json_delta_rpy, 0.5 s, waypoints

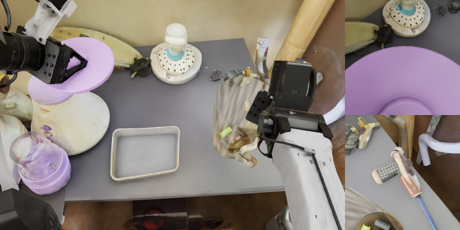R 333 -277 164, 58 -35 -73, -59 -81 -8, 42. L 424 134 294, 51 -51 -69, -69 -73 2, 47. Camera 6 4 701, 54 -8 -84, -14 -99 1

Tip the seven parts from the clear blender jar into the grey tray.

{"right": {"position": {"x": 1.0, "y": -1.8, "z": 0.2}, "rotation": {"roll": 0.3, "pitch": -0.8, "yaw": 0.7}, "grip": 0.00}, "left": {"position": {"x": -0.1, "y": 0.0, "z": 0.2}, "rotation": {"roll": 0.3, "pitch": 0.1, "yaw": -0.1}, "grip": 0.02}}
